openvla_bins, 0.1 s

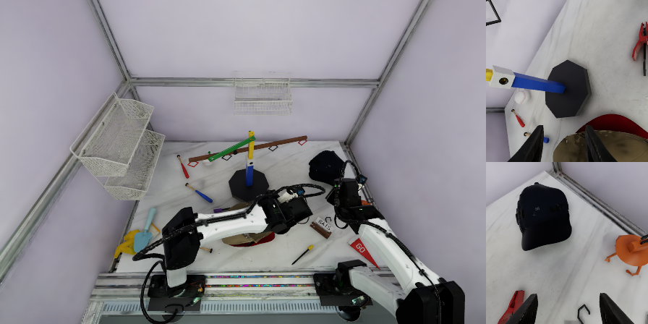R 400 138 833, 35 -10 93, 80 55 -25, 60. L 108 134 784, 0 -27 96, 58 78 22, 42. Camera 885, 1 -64 -77

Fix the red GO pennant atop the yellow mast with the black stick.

130 136 124 122 127 135 147 136 136 126 119 131 127 116
